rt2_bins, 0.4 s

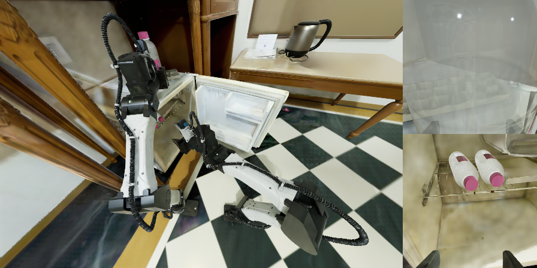R 242 174 313, 46 87 -18, 88 -47 -1, 55. L 378 251 556, 97 22 1, 22 -97 -2, 59. Camera -91 -4 722, 65 12 -75, 12 -99 -6

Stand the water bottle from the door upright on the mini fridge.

0 146 143 115 126 129 138 106 132 129 113 125 138 128 208
